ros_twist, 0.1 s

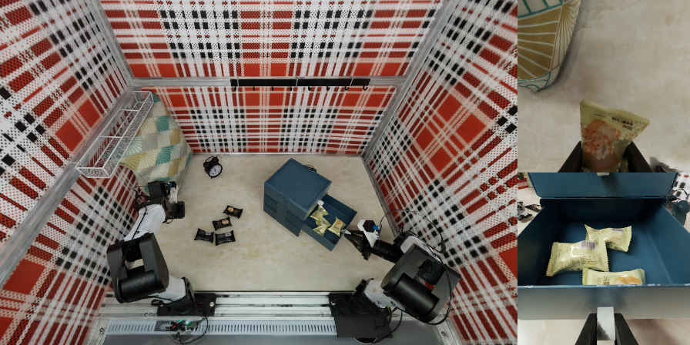R 218 -301 112, 61 70 -37, 75 -66 -1, 13. L 334 396 89, 47 3 -88, 9 -100 1, 31. Camera -120 49 895, 64 0 -77, 0 -100 0

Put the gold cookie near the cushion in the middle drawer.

right_twist: {linear: {x: 0.000, y: 0.000, z: 0.000}, angular: {x: 0.00, y: 0.00, z: 0.00}}
right_gripper: {position: 0.000}
left_twist: {linear: {x: 0.001, y: 0.000, z: 0.003}, angular: {x: 0.00, y: 0.00, z: 0.00}}
left_gripper: {position: 0.029}
